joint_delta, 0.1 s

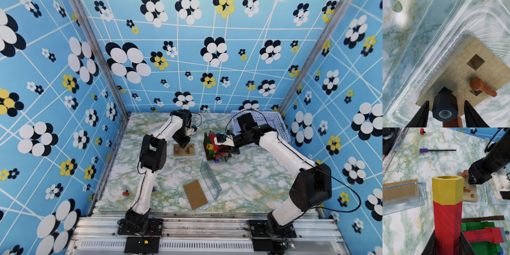R joints 21 94 81 -53 -44 -72, 308 -64 211, 3 75 -66, 97 13 19, 26. L joints -22 136 122 -76 1 27, 430 135 64, 0 1 -100, -75 -66 0, 41. Camera -124 65 896, 64 1 -77, 1 -100 0

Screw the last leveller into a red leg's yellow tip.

R500500500500500500474 L500490481515494500501
